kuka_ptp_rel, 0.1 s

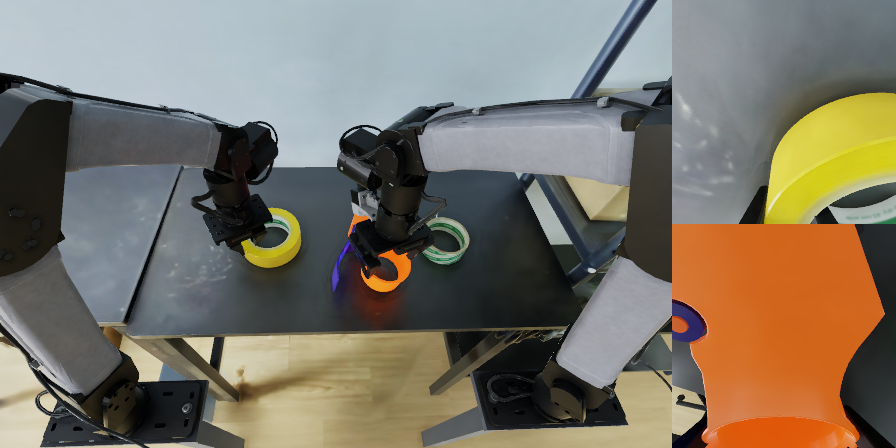R joints 44 104 74 -64 -5 20, 207 -82 63, -12 1 -99, 41 -91 -6, 75. L joints -28 103 65 -52 1 -58, 271 170 27, -2 1 -100, 50 -87 -2, 23. Camera -85 26 567, 60 -4 -80, -3 -100 2

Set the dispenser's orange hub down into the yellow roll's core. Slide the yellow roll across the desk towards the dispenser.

R: PTP_REL {A1 -1.32, A2 -0.18, A3 1.79, A4 -1.79, A5 -0.56, A6 0.93}
R: GRIP(34.4)
L: PTP_REL {A1 -0.43, A2 -0.04, A3 1.11, A4 -1.19, A5 -0.01, A6 -0.49}
L: GRIP(0.0)
